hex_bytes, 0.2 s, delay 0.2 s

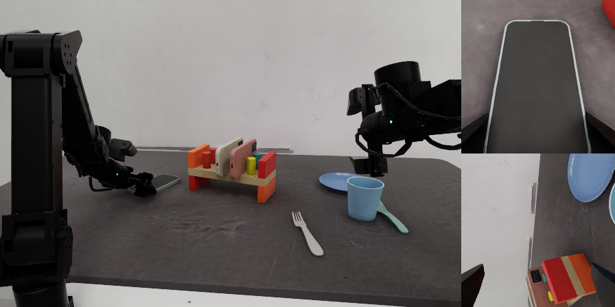R 251 151 669, -10 34 93, 5 94 -34, 87. L -240 334 831, 40 61 68, 86 0 -51, 74. Camera 346, 0 27 96, 100 0 0

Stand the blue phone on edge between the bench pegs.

80080080080080080000E86F7FF7AE8008008009E5
